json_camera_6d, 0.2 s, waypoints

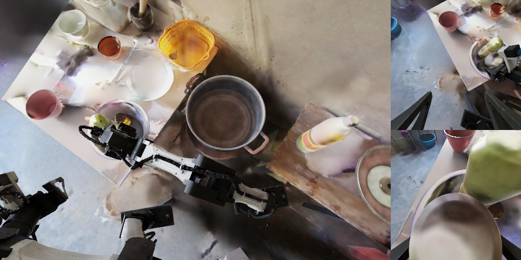R -321 36 762, -66 -13 74, 38 -91 18, 85. L -432 171 545, -27 -36 89, 87 -50 6, 93. Camera 826, -5 -23 -97
{"right": {"position": [-0.321, 0.036, 0.762], "rotation": [-0.646, -0.398, -0.651, 0.375, -0.909, 0.183], "gripper": 0.085}, "left": {"position": [-0.432, 0.171, 0.545], "rotation": [-0.422, -0.789, -0.447, 0.867, -0.496, 0.056], "gripper": 0.093}}

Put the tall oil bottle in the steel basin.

{"right": {"position": [-0.279, 0.031, 0.697], "rotation": [-0.628, -0.408, -0.663, 0.399, -0.900, 0.176], "gripper": 0.086}, "left": {"position": [-0.433, 0.171, 0.546], "rotation": [-0.423, -0.788, -0.447, 0.866, -0.496, 0.056], "gripper": 0.094}}
